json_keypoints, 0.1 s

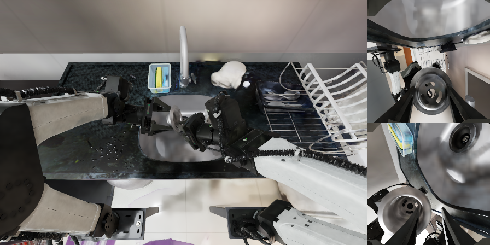R 266 12 107, 40 67 -62, -48 -42 -77, 42. L 292 47 132, 0 -97 -26, 99 -4 13, 61. Camera 56 10 559, 46 -1 -89, -1 -100 1
{"right": {"points": [218.3, -69.1, 181.2, 281.4, 24.9, 130.8, 251.4, -1.3, 82.9]}, "left": {"points": [292.5, 162.7, 162.8, 332.4, 45.3, 137.0, 252.4, 48.2, 126.5]}}

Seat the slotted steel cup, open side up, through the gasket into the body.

{"right": {"points": [221.4, -68.0, 183.0, 287.1, 25.6, 134.7, 256.9, -0.3, 85.2]}, "left": {"points": [292.4, 162.7, 162.9, 330.2, 45.4, 136.9, 254.6, 48.1, 126.9]}}
